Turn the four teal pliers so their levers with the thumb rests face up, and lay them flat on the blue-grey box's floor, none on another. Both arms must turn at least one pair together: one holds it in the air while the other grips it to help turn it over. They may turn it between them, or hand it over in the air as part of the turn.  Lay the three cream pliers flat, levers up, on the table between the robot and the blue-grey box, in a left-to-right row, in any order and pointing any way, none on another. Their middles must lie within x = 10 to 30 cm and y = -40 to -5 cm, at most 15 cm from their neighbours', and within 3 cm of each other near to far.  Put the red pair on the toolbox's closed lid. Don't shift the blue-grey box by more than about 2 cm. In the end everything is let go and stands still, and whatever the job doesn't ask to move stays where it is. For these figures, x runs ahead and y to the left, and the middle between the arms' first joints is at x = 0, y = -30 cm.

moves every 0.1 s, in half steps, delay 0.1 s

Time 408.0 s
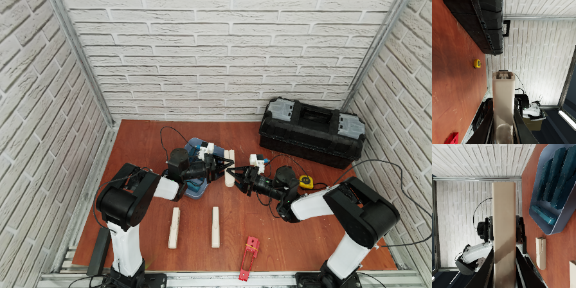C550 R513673358408500540501600500039 L518673367598500520500400502025

hold
R500504500 L500494497
R500506500 L500492497
R520502484500496500500 L475492485501504499490
R539500466500492500500 L453492473501508499490
R562550437505484468500 L439520464494506514490
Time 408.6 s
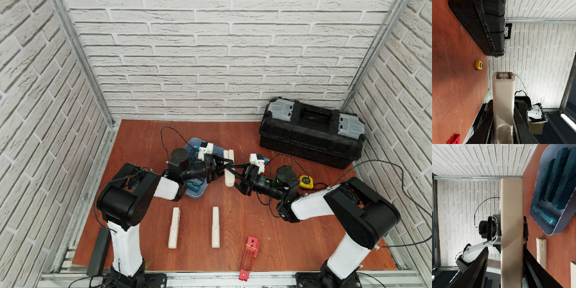C550 R514672357408500539500600501051 L517674367598501522501400503025

R575600417511480435500 L432538459489504529490
R557586417531470422517 L445540461490502539490
R536570421544462418517 L458542463491502544490
R524570415548450420510 L465542462494502546490
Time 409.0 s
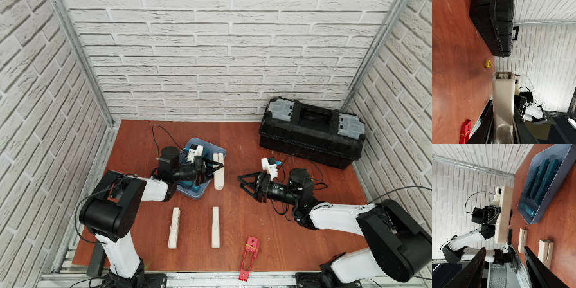C550 R524675348408516535523596516063 L508676365596513523513401504025

R525572409551442420500 L464536468497500549490
R525576400551432425500 L461540457498500557490
R525576395551426428500 L457546445496502561490
R525580398546416432500 L449560430495502571490
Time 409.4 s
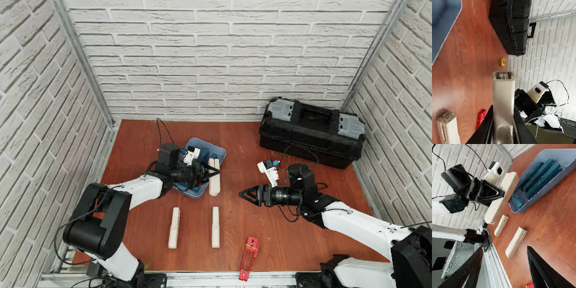C550 R527679338411541522546572551068 L504680361590536524536407504025

R528582403543412435500 L445566423493502578490
R530572409545404442500 L442560426496502580490
R530566409546400447500 L437552433498500581490
R530554406543392458500 L433548439500496582490
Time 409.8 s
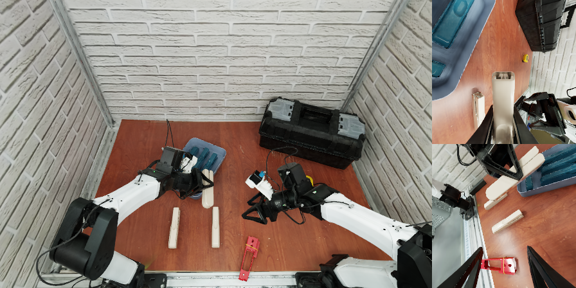C550 R529686328422562501533541585068 L497687352573565523566425503025

R528544406542386466500 L433546442500494582490
R526544408535382476500 L433544442500490579490
R526542405529378481500 L433544445500488579490
R526544405520378489500 L436552445498488581490
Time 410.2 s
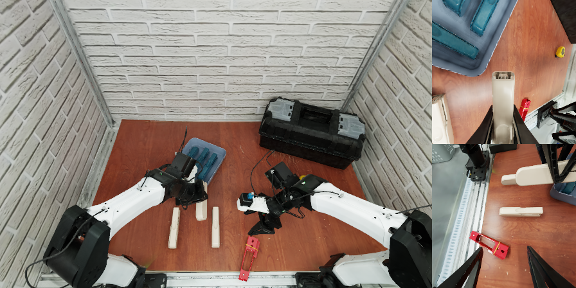C550 R529689318437575480485514598068 L492694343544587524589455501025

R526540405514376495500 L438558445497488579490
R523542405507378502500 L445562450497490571490
R522540406501380507500 L449560451498490559490
R516540411493398510500 L462548467500492538490
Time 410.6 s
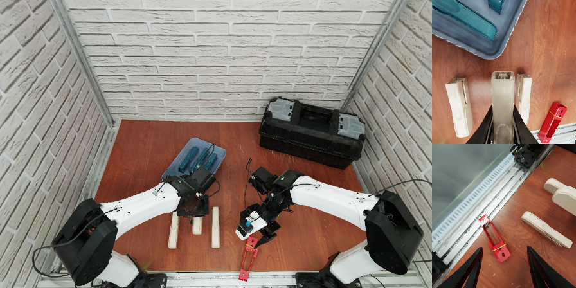C550 R528695308456579458431500573068 L488702335512597523599488499025

R513538417488414511500 L470544476501494521490
R515534431484444501500 L475522485500492511490
R516528441483466494500 L485498492501494507490
R519516455482484489500 L490490495501494504490
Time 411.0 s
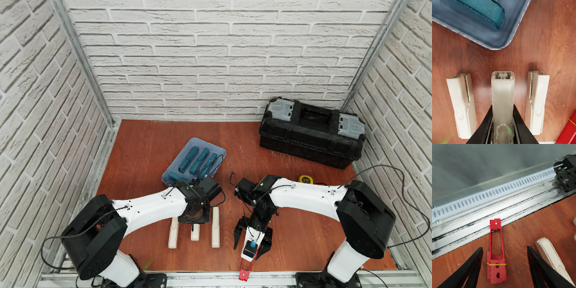C550 R527701300471578445408492538068 L486706333503597524600497499025

R520510465483494488500 L489490494501494504490
R522508471482498487500 L486494494501494504490
R521508472482500487500 L485496492500494506490
R521508472482500487500 L486496491498494504490
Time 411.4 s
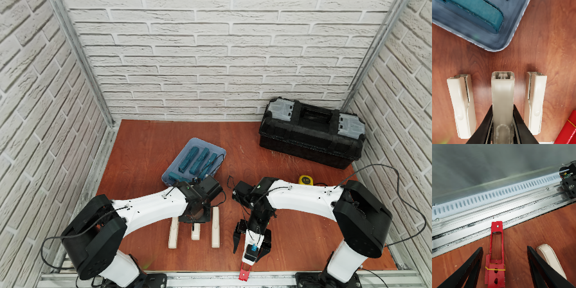C550 R526701299472578444406491534068 L487706333503597525600497499025

R521508472481502485500 L486496491498494504490
R521506472482502487500 L488496492
R519502477486502488500 L490496495
R515498481489500491500 L493496495
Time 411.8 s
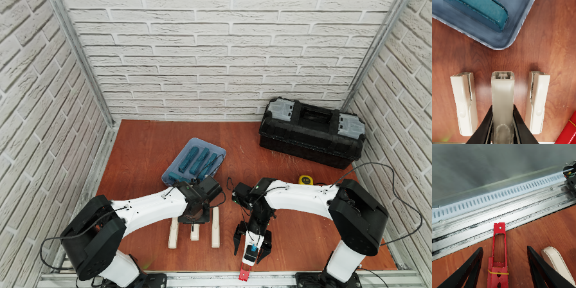C550 R528702297475577441406496534068 L486705332501597524600499501025

R509498489495500494500 L497500497
R505500493
hold
hold
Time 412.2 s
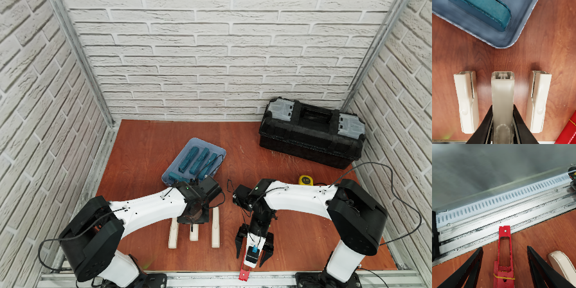C550 R529702295477575438406499534068 L485705332500597524600499502025

hold
hold
R495536507503500503500 L506528500501502499490
R491572511505500506500 L511556498504502496490
R491588511505500506500 L509570495
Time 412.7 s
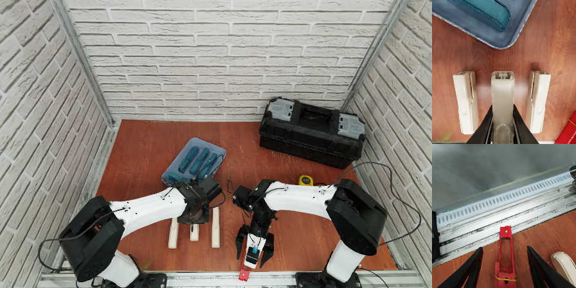C550 R530704294478575437406501534068 L486706332501597525600498501025

R487584518508500509500 L505572493
R482558519508500512500 L504552502501498499490
R484544518508500512500 L504538504501498499490
R488528517507500507500 L500528503
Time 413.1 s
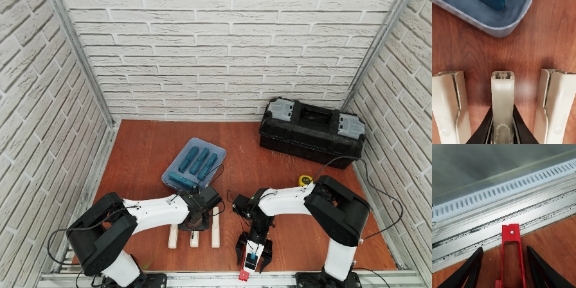C550 R531716293480574436406503534068 L485715330501597525600499501025

R491518514505500506500 L496524498499500501490
R491508514505500506500 L494518497
R491504514505500506500 L494514497
R492504512504500504460 L494512497497500503523
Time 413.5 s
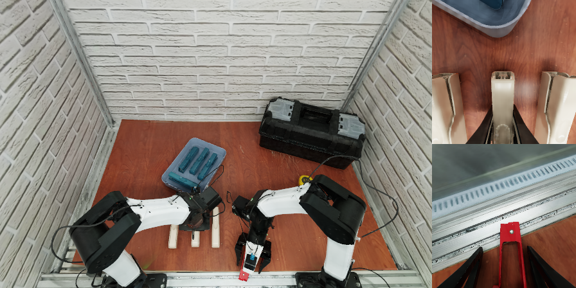C550 R531718294479574437406503534068 L486717331502597525600498501025

R492504512504500504460 L494512497497500503523
R492504512504500504460 L493512498497500503521
R492504512504500504469 L494512497
R492504512504500504470 L494512497
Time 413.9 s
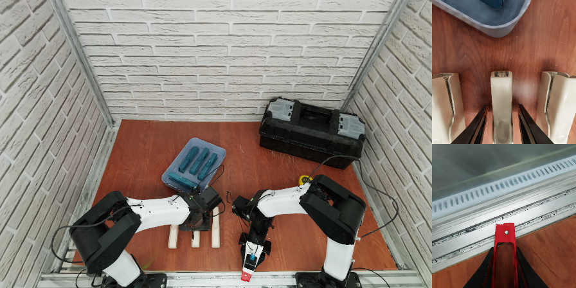C550 R531718294479574436406503534031 L486717331501597525600498501047

R493504510504500504470 L494512497
R493504510504500504490 L496508498
R493504510504500504490 L496480496
R493504510 L496454496500500500500
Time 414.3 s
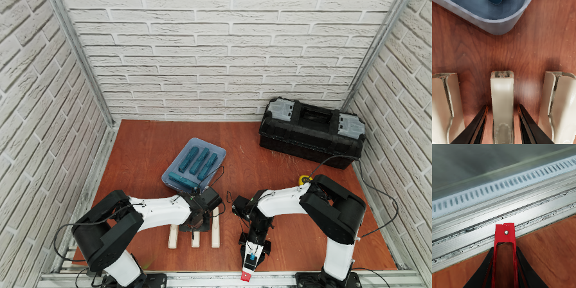C550 R530718294479574437406502534031 L486718330500597524600499501047

R494502508 L493436490499500501500
R495502507 L493422490499500501500
R498458504503500500490 L491424487
R500416503500500497490 L485430478495498507500
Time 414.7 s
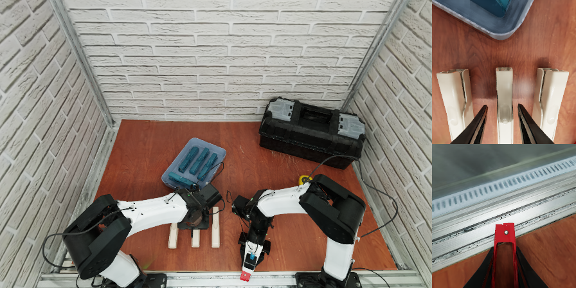C550 R530718294478574437406501534031 L485710330500597524600499501047

R524372514497516494490 L487430477495498507500
R556342513489534488490 L489426480
R580354521486546488490 L493428487500498500500
R584378523483552488490 L496434490
